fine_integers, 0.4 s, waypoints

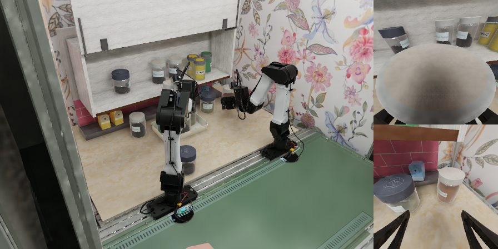R 396 -321 94, 90 -31 -30, -32 -95 2, 91. L 395 67 228, 97 -8 -25, -10 -99 -7, 79. Camera -668 694 866, 69 -47 -54, -56 -83 0
39555,-32114,9363,23415,-3651,17193,9129,39451,6732,22781,24642,-1908,19244,7906

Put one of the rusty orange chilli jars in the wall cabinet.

39104,-33499,8563,21672,-5244,17647,9166,40961,9332,27381,23833,-655,20020,5960
